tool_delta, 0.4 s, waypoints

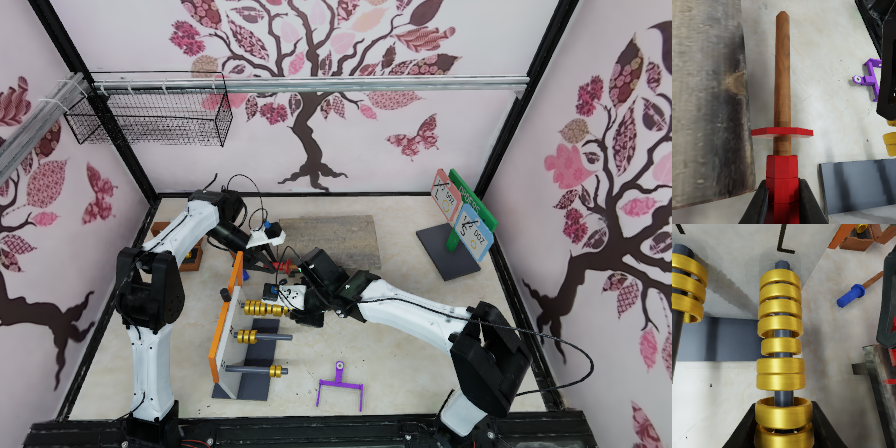R -102 749 370, -63 75 20, 6 -21 98, 36. L -163 756 491, 70 68 -22, -10 -20 -97, 20. Camera 889, 0 77 64, 100 0 0

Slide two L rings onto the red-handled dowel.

R465499473502500498494 L500500500500500500480
